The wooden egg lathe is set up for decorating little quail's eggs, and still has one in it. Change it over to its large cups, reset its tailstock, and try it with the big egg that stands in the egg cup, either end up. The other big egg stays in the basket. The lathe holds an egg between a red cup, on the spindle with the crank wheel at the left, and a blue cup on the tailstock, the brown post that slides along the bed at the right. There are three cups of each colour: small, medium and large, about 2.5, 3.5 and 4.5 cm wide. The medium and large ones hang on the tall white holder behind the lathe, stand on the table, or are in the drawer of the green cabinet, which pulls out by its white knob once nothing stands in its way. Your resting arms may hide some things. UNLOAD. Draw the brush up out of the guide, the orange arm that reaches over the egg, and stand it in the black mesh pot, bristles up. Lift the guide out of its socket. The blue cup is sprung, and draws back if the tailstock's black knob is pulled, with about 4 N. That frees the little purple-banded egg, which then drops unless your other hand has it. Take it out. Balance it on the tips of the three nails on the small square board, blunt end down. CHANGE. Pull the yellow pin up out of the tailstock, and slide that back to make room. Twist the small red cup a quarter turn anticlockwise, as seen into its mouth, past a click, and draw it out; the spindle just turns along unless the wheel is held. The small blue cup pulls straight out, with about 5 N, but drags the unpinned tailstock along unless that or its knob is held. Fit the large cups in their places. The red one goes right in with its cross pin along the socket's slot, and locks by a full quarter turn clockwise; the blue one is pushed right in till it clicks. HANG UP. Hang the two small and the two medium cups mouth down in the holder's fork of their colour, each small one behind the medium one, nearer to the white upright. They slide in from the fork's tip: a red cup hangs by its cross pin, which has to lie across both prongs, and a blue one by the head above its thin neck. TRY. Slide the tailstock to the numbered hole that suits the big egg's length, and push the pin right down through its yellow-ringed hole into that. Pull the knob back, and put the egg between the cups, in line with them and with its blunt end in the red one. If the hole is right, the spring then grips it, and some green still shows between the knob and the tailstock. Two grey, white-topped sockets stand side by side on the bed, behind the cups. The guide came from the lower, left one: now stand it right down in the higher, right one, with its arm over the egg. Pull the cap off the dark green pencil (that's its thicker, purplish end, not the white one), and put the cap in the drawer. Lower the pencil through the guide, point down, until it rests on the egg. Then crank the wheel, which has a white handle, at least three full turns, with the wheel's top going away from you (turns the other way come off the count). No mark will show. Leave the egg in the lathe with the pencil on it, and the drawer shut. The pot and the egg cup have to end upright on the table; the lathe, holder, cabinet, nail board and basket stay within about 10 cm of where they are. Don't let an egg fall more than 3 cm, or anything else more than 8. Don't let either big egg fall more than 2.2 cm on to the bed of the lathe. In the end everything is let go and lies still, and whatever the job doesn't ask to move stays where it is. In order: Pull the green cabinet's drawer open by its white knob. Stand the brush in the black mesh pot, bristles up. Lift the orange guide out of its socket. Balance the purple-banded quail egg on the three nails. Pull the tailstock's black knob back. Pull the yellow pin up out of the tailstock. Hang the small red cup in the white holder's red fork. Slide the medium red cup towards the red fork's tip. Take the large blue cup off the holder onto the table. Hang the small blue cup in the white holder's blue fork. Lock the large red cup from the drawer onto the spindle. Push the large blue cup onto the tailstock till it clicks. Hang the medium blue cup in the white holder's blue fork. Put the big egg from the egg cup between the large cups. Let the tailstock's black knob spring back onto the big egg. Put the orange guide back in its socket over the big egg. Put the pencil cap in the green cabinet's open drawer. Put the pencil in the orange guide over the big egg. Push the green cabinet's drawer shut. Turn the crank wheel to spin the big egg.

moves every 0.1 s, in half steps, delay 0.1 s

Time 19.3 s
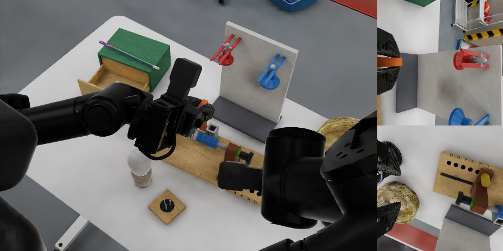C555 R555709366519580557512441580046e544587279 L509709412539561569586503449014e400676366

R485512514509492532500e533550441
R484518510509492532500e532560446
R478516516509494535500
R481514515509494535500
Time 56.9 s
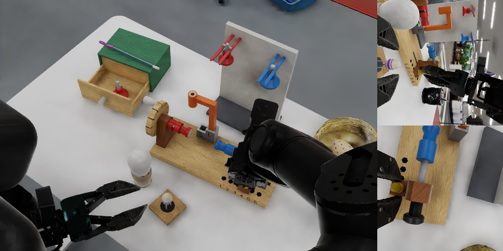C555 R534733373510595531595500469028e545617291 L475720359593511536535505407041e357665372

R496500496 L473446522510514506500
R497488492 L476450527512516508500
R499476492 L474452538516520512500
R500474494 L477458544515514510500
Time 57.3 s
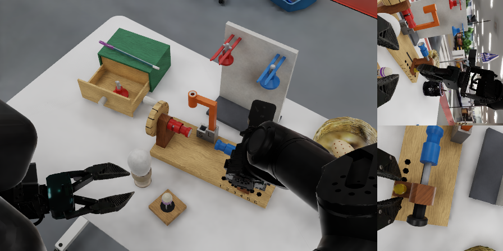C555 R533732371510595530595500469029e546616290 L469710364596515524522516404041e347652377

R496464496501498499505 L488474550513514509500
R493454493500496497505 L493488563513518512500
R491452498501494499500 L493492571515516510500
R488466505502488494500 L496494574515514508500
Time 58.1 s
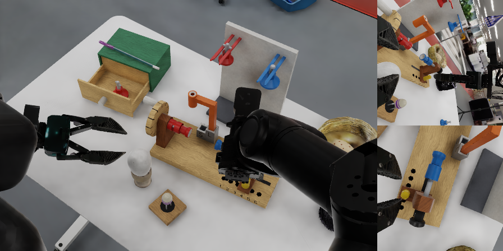C555 R529721372513593535598492484033e547611288 L466709387596528502493534406041e340636380

R474492514505476488500 L498498584516514509500
R475490516503476487500 L498500584516514509500e512504508
R474492514503476487500 L499502582515516510500
R475492516505476488500 L501502581515516510500
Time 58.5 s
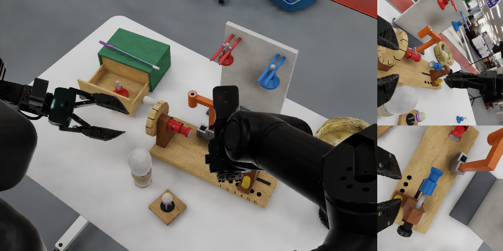C555 R524720375515590540599483501033e545610291 L465710402593536494478542412041e343635383

R473492516505476488500 L502502582516516509500
R471490517505474486500 L504500583516518509500
R475490516503476487500 L503502572513514509500
R474490517505474486500 L515504559512510505500
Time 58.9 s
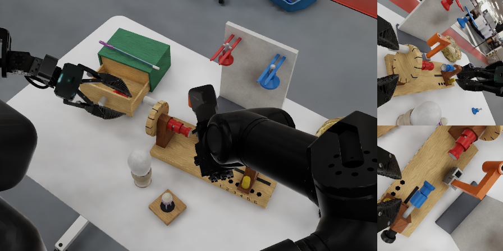C555 R519718378516588545595474517033e544609294 L465711416589543486464548420041e350637386

R469490520506468484500e491500516 L526510547509510505500
R460490521506464481500e488500519 L529512528506506502500
R459490522507464483500 L525506514
R459490522506464484500 L514504502
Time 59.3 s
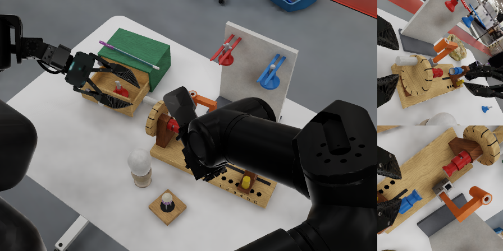C555 R512716383515583554583460539033e541607299 L470713421587546484460550423041e357640389

R466490521505464483500 L504500501
R465488522506464481500
R463490521506464481500
R463490521506466481500
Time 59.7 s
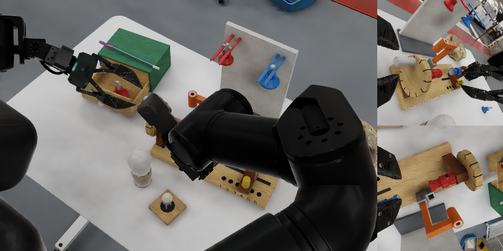C555 R505715388511579560567449554033e538605303 L470713421587546484460550424041e358640389

R465488522507466480500
R465490522506466481500
R469494520505468483500e487500515
R481496513502480489500e498508506
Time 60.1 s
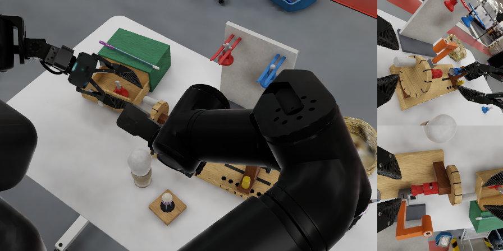C555 R499713393506575566544438566033e534604307 L470713421587546484460550423041e357640389

R485504511501488496500
R490508515501492496500
R492510515501494496500
R492510512501494496500
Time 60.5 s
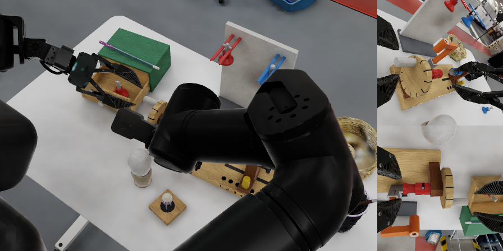C555 R497714395505574567538437567033e533605309 L470713421588546484460550423041e357640389

R496506507
R498508506e505518497
R499510510e507524495
R499512510
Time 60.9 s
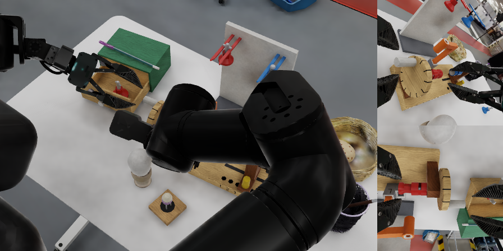C555 R496716397504574567536436568033e532607310 L470713421588546484460550423041e357640389

R501506508
R500502503
hold
hold
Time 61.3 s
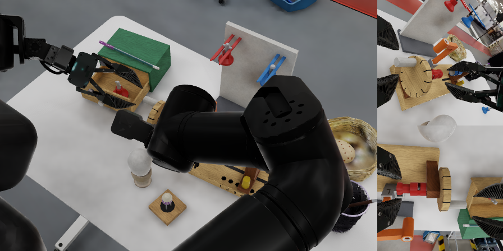C555 R496717398505574567537436568033e533609310 L470713421588546484460550423041e359641389

hold
L515508498
L529516494
L535518488
L529518488
L521516492
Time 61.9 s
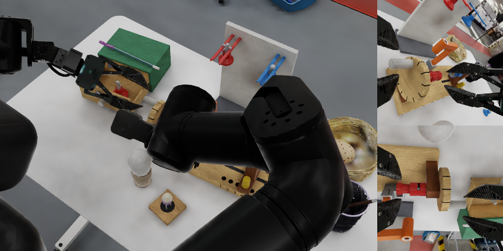C555 R496717398504574567537436568033e533610310 L475716421588545484460551424041e361642390

Re508512491 L519514490
Re508512491 L511510494499500501460
L504508493499502501460
L501504493500502500467
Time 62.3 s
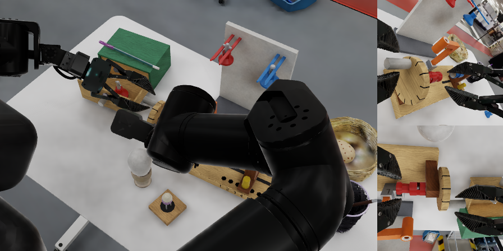C555 R496717398504574567537436568033e533611309 L477718420587546484459550424019e363643390

L504500496500500500482
L504500496499500499482
L504498496499502499482
L502498494
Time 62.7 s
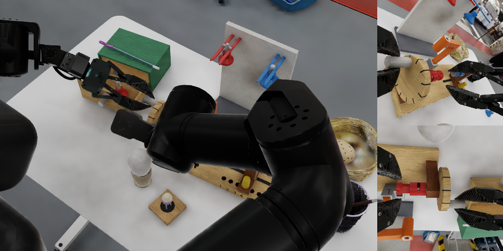C555 R496716398504574568537436567033e533611309 L477718420587546484460550424019e363643390

L501498496
R500502503 L498492487
R500504503 L493484481
R501518514 L487486470
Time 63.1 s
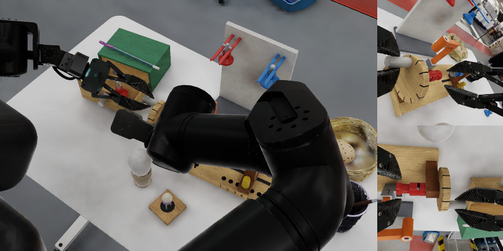C555 R497717398505574567537436568033e533612310 L477716419587546484460550423019e361642390

R497530524 L484490464
R499532523e493538507 L483500461
R500526521e497538503 L483508461
R499516513 L487514467
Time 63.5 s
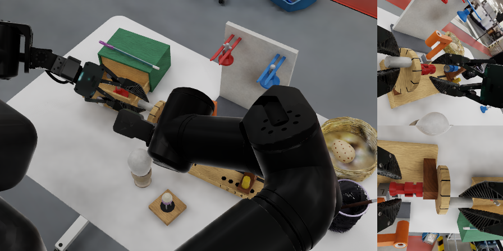C555 R496722402504574567536436568033e532616311 L474715413588545485460551424019e356640389

R501508508 L490516472
R498502506500498500467 L495514482
R497500503500498500467 L496512486
R500498500500498500475 L498510490
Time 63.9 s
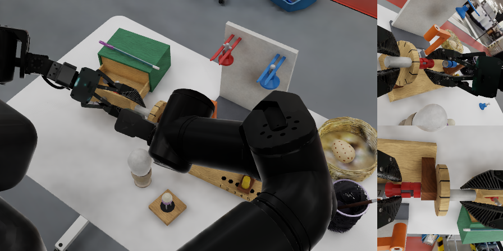C555 R496723403504574567536436568019e532619311 L473715411588545484460551424019e355640388

R500500497500500500482e507510493 L498510490
R500500497500500500482e508514491 L499508492
R499500499500500500482 L500506494
L506502505
